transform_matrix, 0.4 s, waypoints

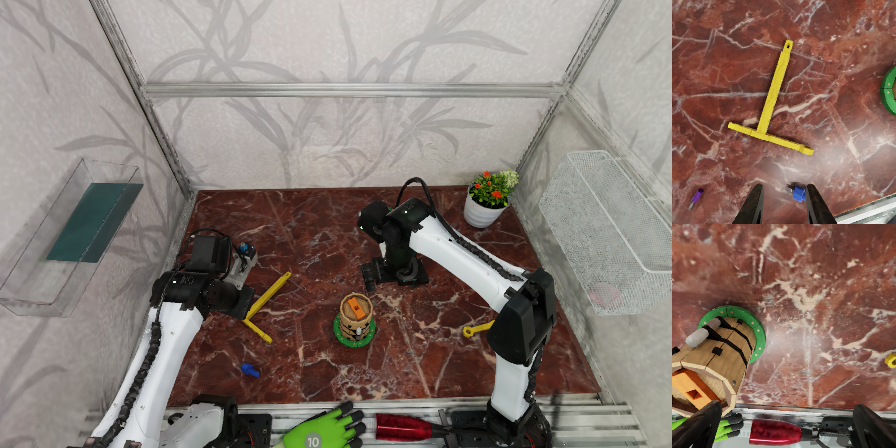R 269 -77 161, -3 -2 -100, 12 -99 2, 93. L 233 264 182, 39 -15 -91, -35 -94 0, 29. Camera -124 66 885, 63 -1 -78, -1 -100 1
right matrix: 0.992 0.124 -0.031 0.269 0.124 -0.992 -0.019 -0.077 -0.033 0.015 -0.999 0.161; gripper: 0.093
left matrix: 0.852 -0.349 0.391 0.233 -0.317 -0.937 -0.146 0.264 0.417 0.000 -0.909 0.182; gripper: 0.029

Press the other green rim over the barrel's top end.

right matrix: 0.970 0.244 -0.008 0.291 0.244 -0.970 -0.017 -0.159 -0.012 0.015 -1.000 0.168
left matrix: 0.851 -0.349 0.392 0.233 -0.317 -0.937 -0.145 0.264 0.418 0.000 -0.908 0.182
